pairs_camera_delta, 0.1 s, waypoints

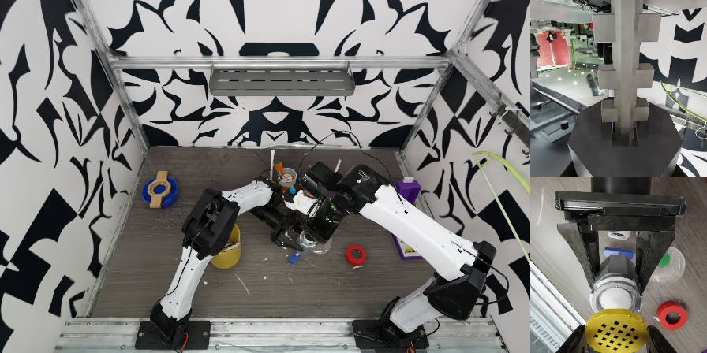R 129 144 726, -19 52 83, 60 -61 52, 42. L 116 187 792, 78 53 -34, 63 -60 50, 48. Camera 883, 1 -64 -77

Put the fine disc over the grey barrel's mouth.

R: position x=-3 y=+10 z=+14 rotation rx=-0.4 ry=+0.3 rz=-0.1 grip=-4 | L: position x=+0 y=+0 z=+0 rotation rx=+0.5 ry=+0.3 rz=+0.6 grip=-43
